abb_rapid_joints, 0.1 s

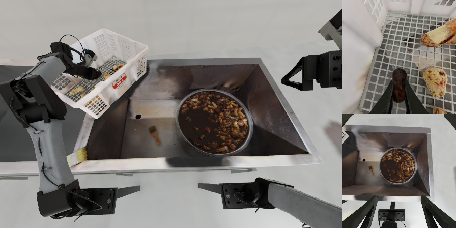R joints -13 76 99 -84 -6 -13, 271 -347 330, 50 -2 -87, 1 -100 3, 90. L joints 16 157 139 -42 21 35, 623 415 10, 54 -21 -81, -40 -91 -3, 22. Camera 59 -2 564, 47 -3 -88, -3 -100 1
T_ROB_R: MoveAbsJ [-13.4,75.9,99.3,-84.0,-5.7,-12.8], vmax, fine, tool0;
T_ROB_R: g_MoveTo 89.9;
T_ROB_L: MoveAbsJ [16.0,157.4,139.0,-41.6,20.6,34.7], vmax, fine, tool0;
T_ROB_L: g_MoveTo 21.9;

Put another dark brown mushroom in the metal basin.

T_ROB_R: g_MoveTo 89.8;
T_ROB_L: MoveAbsJ [15.4,147.8,135.8,-46.9,20.9,34.4], vmax, fine, tool0;
T_ROB_L: g_MoveTo 20.3;
